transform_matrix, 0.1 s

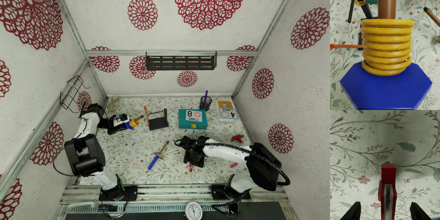R 150 -112 52, 0 1 -100, -28 -96 -1, 61. L 330 295 174, 28 -65 -71, -96 -22 -17, 19. Camera -127 54 885, 64 -1 -77, -1 -100 0
right matrix: 0.959 -0.282 0.002 0.150 -0.282 -0.959 0.014 -0.112 -0.002 -0.014 -1.000 0.052; gripper: 0.061
left matrix: 0.045 -0.960 0.275 0.330 -0.729 -0.220 -0.648 0.295 0.683 -0.172 -0.710 0.174; gripper: 0.019

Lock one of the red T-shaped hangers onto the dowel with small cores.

right matrix: 0.959 -0.285 0.008 0.151 -0.285 -0.959 0.005 -0.111 0.006 -0.007 -1.000 0.036; gripper: 0.062
left matrix: 0.045 -0.960 0.276 0.330 -0.728 -0.220 -0.649 0.295 0.684 -0.172 -0.709 0.175; gripper: 0.000
